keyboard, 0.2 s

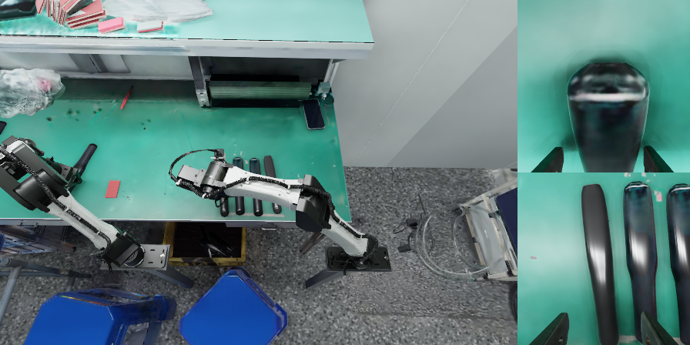R -106 850 385, -1 88 47, 100 0 1, 55. L -666 935 443, 5 98 17, -96 0 26, 62. Camera 951, 2 89 45, 100 -2 0

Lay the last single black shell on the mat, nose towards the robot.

L> x1
